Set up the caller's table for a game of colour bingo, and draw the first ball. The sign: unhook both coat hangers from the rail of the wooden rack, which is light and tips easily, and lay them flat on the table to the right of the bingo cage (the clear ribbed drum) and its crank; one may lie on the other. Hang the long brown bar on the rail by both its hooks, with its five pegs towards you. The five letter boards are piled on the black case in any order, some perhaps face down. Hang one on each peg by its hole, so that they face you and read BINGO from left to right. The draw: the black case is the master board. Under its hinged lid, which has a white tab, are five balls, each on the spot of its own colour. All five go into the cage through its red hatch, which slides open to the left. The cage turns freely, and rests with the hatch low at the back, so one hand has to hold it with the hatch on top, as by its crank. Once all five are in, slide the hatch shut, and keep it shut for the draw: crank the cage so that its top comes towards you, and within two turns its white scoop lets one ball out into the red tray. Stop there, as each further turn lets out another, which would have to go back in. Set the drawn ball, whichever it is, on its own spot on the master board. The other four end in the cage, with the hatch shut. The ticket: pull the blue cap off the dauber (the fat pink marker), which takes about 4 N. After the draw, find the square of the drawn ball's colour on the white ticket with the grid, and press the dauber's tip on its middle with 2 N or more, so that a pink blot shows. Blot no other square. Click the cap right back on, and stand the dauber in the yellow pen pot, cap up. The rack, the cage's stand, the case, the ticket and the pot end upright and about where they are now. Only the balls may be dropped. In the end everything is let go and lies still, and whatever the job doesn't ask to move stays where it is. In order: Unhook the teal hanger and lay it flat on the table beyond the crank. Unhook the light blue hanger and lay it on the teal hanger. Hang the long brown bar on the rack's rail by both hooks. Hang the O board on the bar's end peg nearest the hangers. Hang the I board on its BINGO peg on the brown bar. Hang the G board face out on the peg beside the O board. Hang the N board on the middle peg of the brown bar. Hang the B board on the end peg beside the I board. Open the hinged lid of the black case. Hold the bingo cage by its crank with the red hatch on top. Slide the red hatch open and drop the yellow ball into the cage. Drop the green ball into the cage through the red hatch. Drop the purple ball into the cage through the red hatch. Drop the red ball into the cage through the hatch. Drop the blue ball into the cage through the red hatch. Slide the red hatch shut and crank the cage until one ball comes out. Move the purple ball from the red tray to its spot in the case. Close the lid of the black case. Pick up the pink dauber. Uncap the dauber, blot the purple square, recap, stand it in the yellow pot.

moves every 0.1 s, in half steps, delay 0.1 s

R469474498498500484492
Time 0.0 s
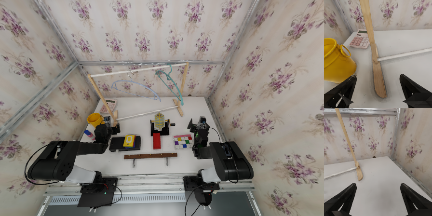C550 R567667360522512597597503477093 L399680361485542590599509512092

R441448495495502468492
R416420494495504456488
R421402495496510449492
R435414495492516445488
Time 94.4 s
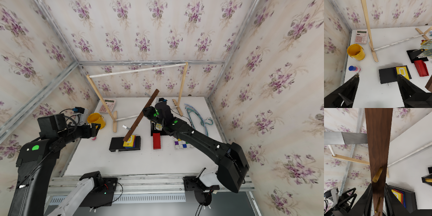C550 R470629353432533565550586508024 L401628327503566575600502495081

R518364548520544548490 L497496500
R522366549519546549490
R521360553519550552490
R522356555518554553490
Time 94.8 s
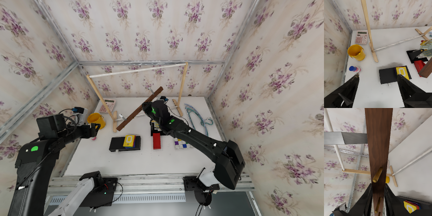C550 R469622359442525577539592500024 L401627327503565576600502495081

R526358556518554553490
R530360555518554553490
R532370556516550549490
R531376558515546545490
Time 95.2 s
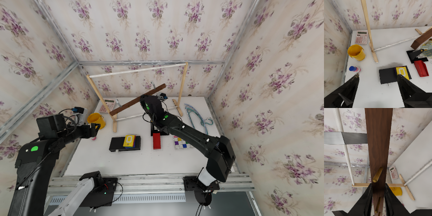C550 R468614366454517587525597494024 L401627327503565576600502495081

R525386558513536538490
R523400553513528530490
R525414546512522522490
R526426539512518517490
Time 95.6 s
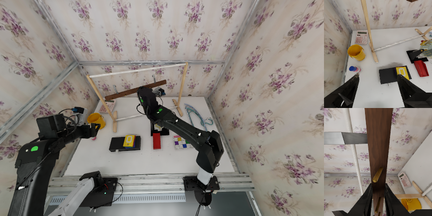C550 R465604376466510594510599493024 L401627327503565576600502495081

R529430536512514514490
R530432532512512514490
R529430525513512513490
R526430522513510513490
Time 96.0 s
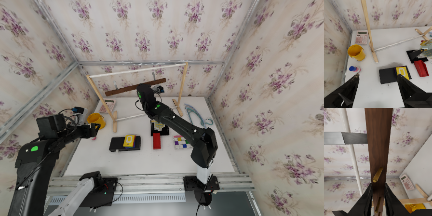C550 R464603381469511594509599491024 L401627327503565576600502495081

R523428519516508513490
R524428521516508513490
R526430519514508511490
R526430514514508511490
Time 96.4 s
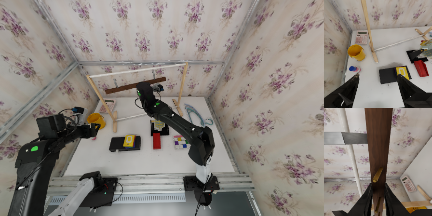C550 R464602384470511595508599491024 L401627327503565576600502495081

R526430508514506511490
R527432504516506513490
R527432504516506513490
R527434504516508513490
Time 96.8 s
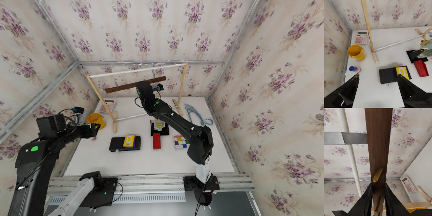C550 R464602385471511595508599491024 L401627327503565576600502495081

R527432504516508513490
R524436504516506513490
R520444500514506511490
R514460497510504507490
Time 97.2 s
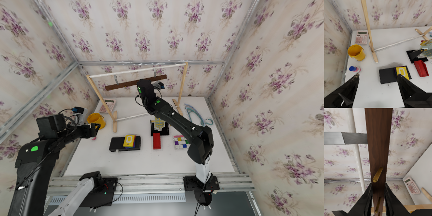C550 R465598386471507596505600494024 L401627327503565576600502495081

R508474494506502503490
R507480493
R506484494
R504488493
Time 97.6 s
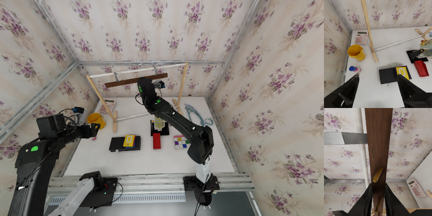C550 R466595387473504596503600497024 L401627327503565576600502495081

R504488493
R504490493
R503490494
R501494496
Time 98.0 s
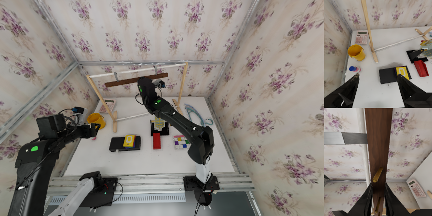C550 R467594386473503596503600497024 L401627327503565576600502495081

hold
R499508501
R499508501
R497508500
R499508501
R499508501
R499508501
R497508500
R496506510500500500490 L525516497493500499500
R493504518503500500490 L551532494486500495500
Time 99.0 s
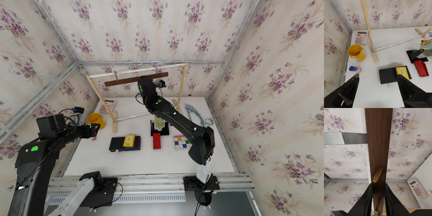C550 R467593386473503596502600498024 L401627327502565576600502495081

R489502526504500501490 L568546491479498493500
R488506533 L565558488476490493500
R484518540 L556570485472484495500
R479534541 L552570484473480496500
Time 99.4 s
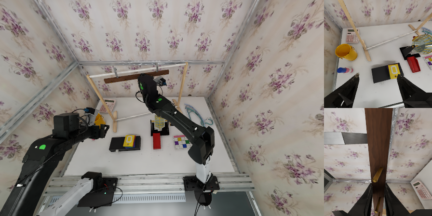C550 R468588387473499596500600501024 L414631327510570571599499487081

R477540541 L549568484476480499500
R476540539497498494490 L551564485480480503500
R476536539497498494490 L548562485483480506500
R478538540497498494490 L545564488487480507500
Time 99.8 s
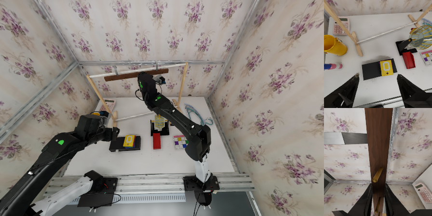C550 R467588391474498597499600502024 L427640325510577563599497488081

R477540541494498494490 L542568491492480509500
R478544540494496494490 L535562495494482509500
R479546533493496493490 L524560501499482504500
R481548526493496493490 L513558507503484503500
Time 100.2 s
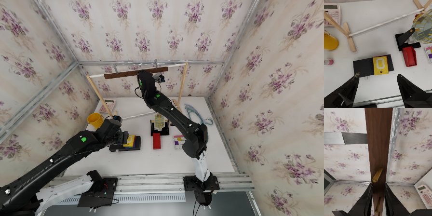C550 R466587394474497597499600503024 L436650323505582557599501490081

R482544521493498493490 L507560507501486504500
R480542520494498494490 L503540506503490503500
R480542520494498494490 L499534507504492501500
R480546520494498494490 L494532506504494501500
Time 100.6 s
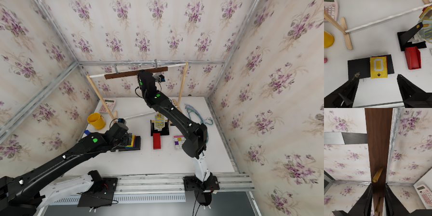C550 R466588394474497597500600503024 L439657324502583556600502494081

R483542517494498494490 L492536503501494501500
R489528511 L492532503
R496510504 L492528503
L492530503
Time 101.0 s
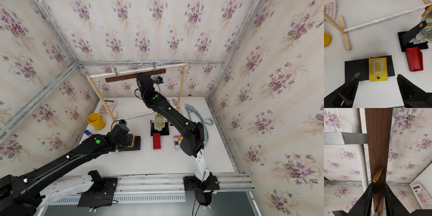C550 R464594397473501596503600500024 L439661325502582558600501494081

R504492499 L492530500
R504492499 L492532500
R504492499 L490528499499496504500
R504492499 L490522499499496504500
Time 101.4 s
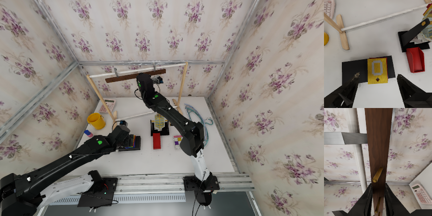C550 R464594397473501596503600499024 L440664325502581558600501494081

R504492499 L489516497499496504500
R503492497 L487514496499496504500
R503492497 L486516495497496506500
R503492497 L486516495497496506500
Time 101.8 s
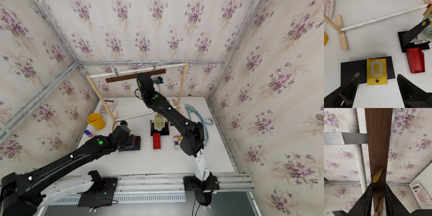C550 R464594397473501596503600499024 L440665326503581559600501495081

R501494499 L487514496497496506500
R501494499 L490508499
R501494499 L493504499
R501494499 L493502499
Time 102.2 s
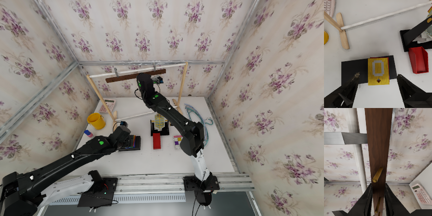C550 R464594397473501596503600499024 L439666325501581558600502496081

R501494499 L494502497
R501494499 L496502499
R501494499 L497502497
R501494499
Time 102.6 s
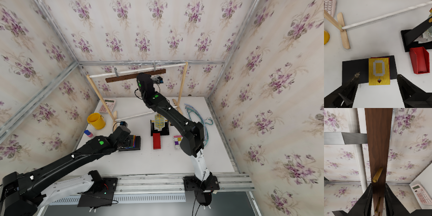C550 R464594397473501596503600500024 L439666325500582558600503496081

R501496499
R501496499
R501496499
R501496499
hold
R501496499
R500496497
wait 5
R499506501
R499514504
R499522507
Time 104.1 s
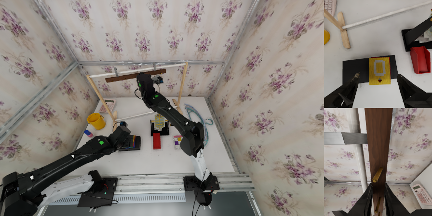C550 R464594397473501596502600500024 L438666325499582557600503496081

R499532507
R499532507
R501528504
R503520503
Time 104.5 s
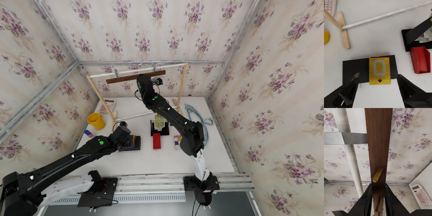C550 R463597397473501596502600500024 L438666325499582557600503496081

R503522503
R504522501
R504520501
R506518500
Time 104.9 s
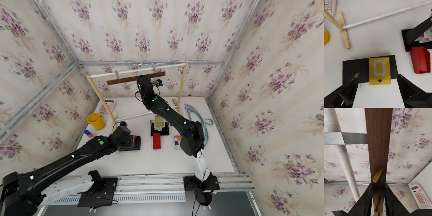C550 R463600398473501596502600500024 L438666325499582557600503496081

R506514500
R506512500
R503512500
R503514500
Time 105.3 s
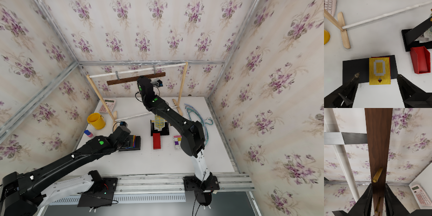C550 R463600398473500596501600501024 L438666325499582557600503496081

R503512500
R503512500
R503512500
R501512501
R500512503
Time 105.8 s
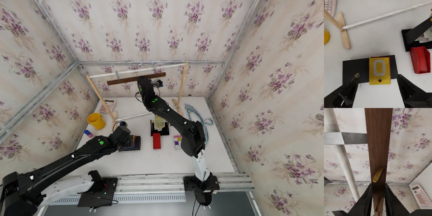C550 R464600397473499596501600501024 L438666325499582557600503496081

R500512503
R499512501
R499510501
R499510501
R499510501
R497510500
R497510500
R497510500
R499510501
R499508501
R499508501
R497508500
R499508501
R497506500
R497506500
R499508501
R499506501499500499525
R497506500499500499525
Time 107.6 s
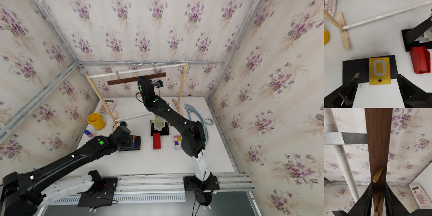C550 R464601398473500596501600501025 L438666325499582557600503496081

R497506500499500499521
hold
R499492501
R499492501
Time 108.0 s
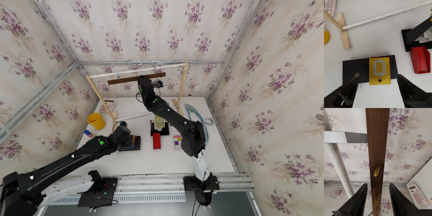C550 R464602398473502596504600499047 L438666325499582557600503496081

R504492479 L504470507507498498500
R511494457 L506442514513496498500
R514490460 L504438515513496498500
R518480442504500504500 L504458515513496498500
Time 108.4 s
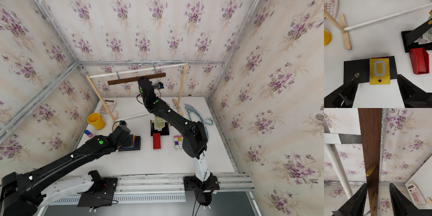C550 R465604395473503596504600498047 L438663326499581559600503498081

R519484432504502504500 L502492507509496503500
R529490416506502500500 L500528503506498503500
R534476410511500497500 L500552503
R532464433514502500500 L499550501
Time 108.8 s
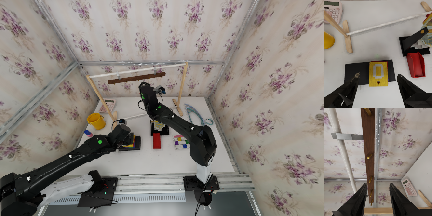C550 R468607384471506595507600496047 L439663327498578562600503499081

R536466454520500491500 L504522507
R538478467521498481500 L509498511507498496500
R542498468521496467500 L507496510506498497500
R542498471524492461500 L504498507
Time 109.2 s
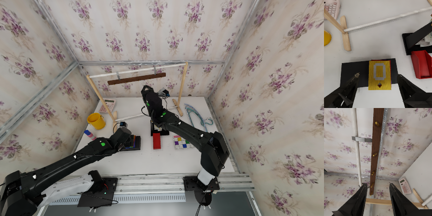C550 R473606375469502595515599502047 L438667327498578562600503499081

R545490477528490460506 L504500504
R546486481529490459506
R541488481529488456506
R536490480530486454500
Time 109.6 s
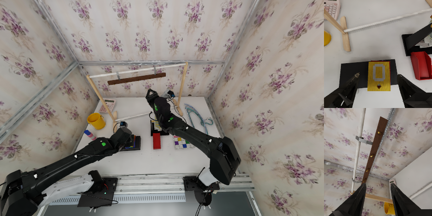C550 R481610372465501594536593512053 L439667327498578563600502500081

R536494480529484453500
R536496480529484453500
R536496480529484453500
R534496477529484453500
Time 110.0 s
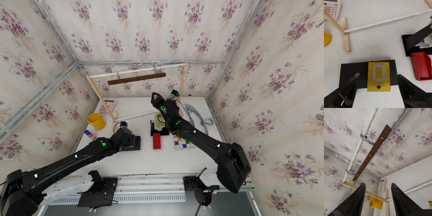C550 R488612369460501592554581522055 L439667328498577563600503500081

R534498477529484453506
R534500477529484453506
R534504477528484452505
R534506477526484450500
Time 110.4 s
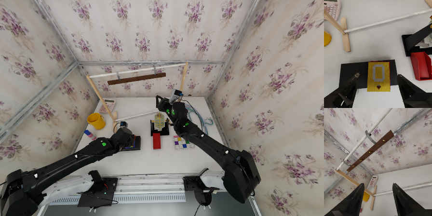C550 R495615367454502589569563535060 L439667328498577563600503500081

R534510477526484450500
R534516477523484450500
R534522477522484449500
R532524478520484447500
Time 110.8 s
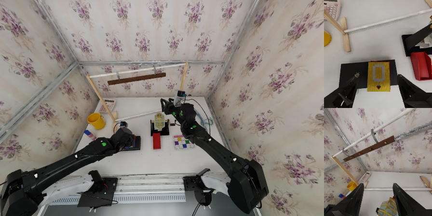C550 R503616364449502586579541546061 L439667328498577563600503500081

R532526478520484447506
R534528477520484447506
R534530477520484447505
R534530477520484447500
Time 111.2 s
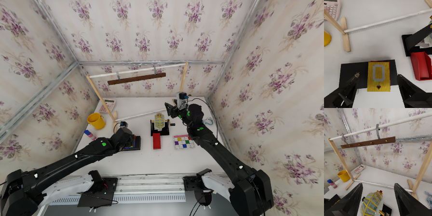C550 R511618361444507583583511555067 L439667328498577563600503500081

R534530477520484447500
R534530477518484447500
R534532477518484447505
R535532475518484447505
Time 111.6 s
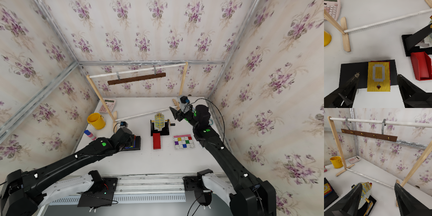C550 R519621358442513580579484559069 L439667328498577563600503500081

R535534475518484447500
R535536475518484447500
R535536475516484449500
R535538475516484449500
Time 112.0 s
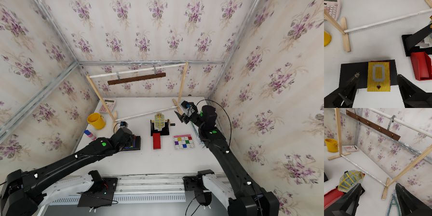C550 R525623356442518579570462560072 L439667328498577563600503500081

R535538475516484449506
R535536475516482449506
R532536476513484452505
R528532477511484457500
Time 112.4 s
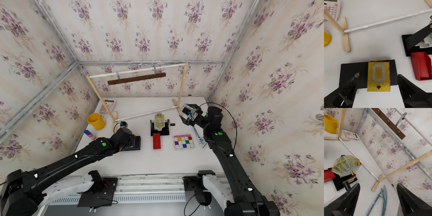C550 R533627353443526578552437558078 L439667328498577563600503500081

R521524478509486465500
R511516486507488476500
R508510489505490480500
R510508490504492484500
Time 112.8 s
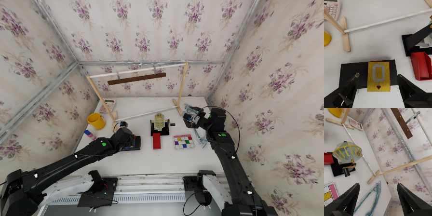C550 R537630351445532577536426557079 L439667328498577563600503500081

R513506490504494484500
R513504490507494484500
R513502490507492484500
R511502491504494487500
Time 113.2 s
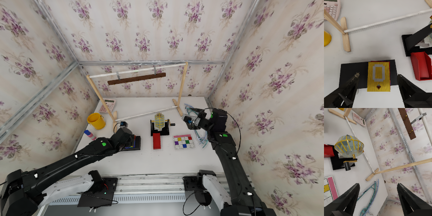C550 R539631349446534577528421555079 L439667328498577563600503500081

R506502494501494493500
R499500496
R497496497
R499494499
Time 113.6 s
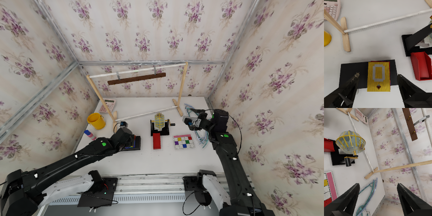C550 R541632349446535576523419554079 L439667328498577563600503500081

R499494499
R499494499
R500494500
R500494503
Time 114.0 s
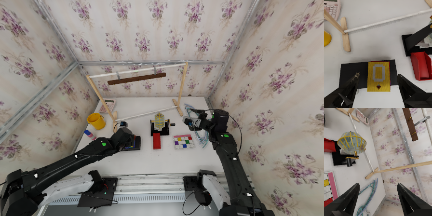C550 R540632348445536576522419554079 L439667328498577563600503500081

R500496503
hold
hold
hold
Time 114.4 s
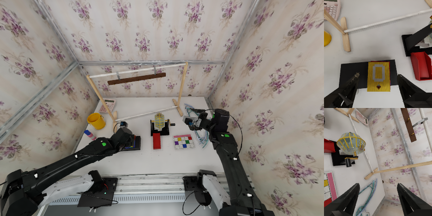C550 R540631348445535576522419554079 L439667328498577563600503500081

hold
hold
hold
hold
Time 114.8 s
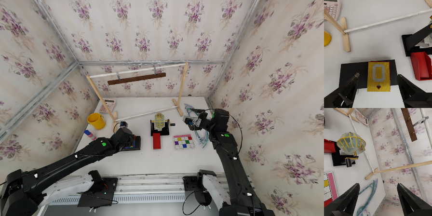C550 R540631349445535576523419554079 L439667328498577563600503500081

L500516500
L501530499
L501536499
L500542497
L499538499
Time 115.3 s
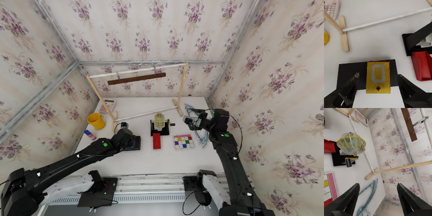C550 R540631349445535576523419554079 L439669328498577563600503500081

L500534500501502499500
L499528499
L499526499
L500526500
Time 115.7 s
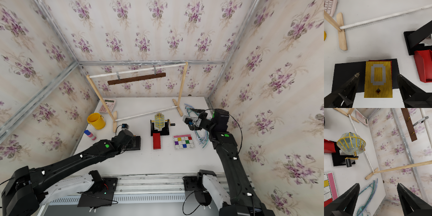C550 R540631349445535576523419554079 L439673328498577563600503500081

L499530499
L497530497
L497524497
L497518497
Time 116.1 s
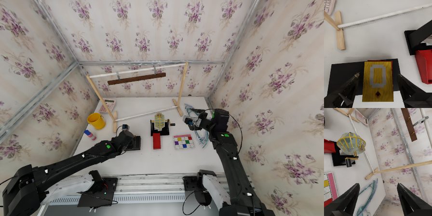C550 R540631349445535576523419555079 L440676328498577564600502500081

L497514497
L496514496
L494516494
L494516494
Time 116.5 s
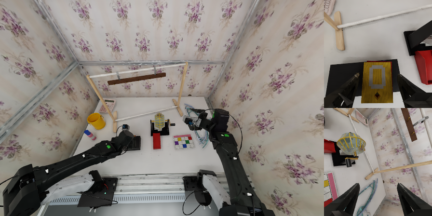C550 R540631349445535576523419555079 L440676328499577564600502500081

L496514496
L499506499
hold
hold
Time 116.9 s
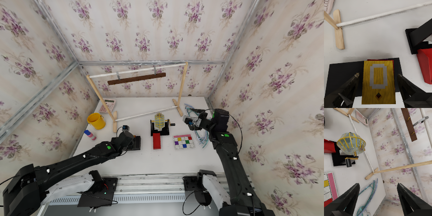C550 R540631349445535576523419555079 L439678327499577564600503499081

hold
hold
hold
L500502497499498501474
L499502499499498501474
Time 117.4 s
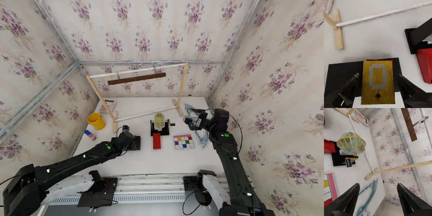C550 R540631349445535576523419554079 L440678327499577564600502499076

L499500499499498501486
L497500500500498500493
L497500500500498500493
L499500499500498500493
L499480499
L499462499
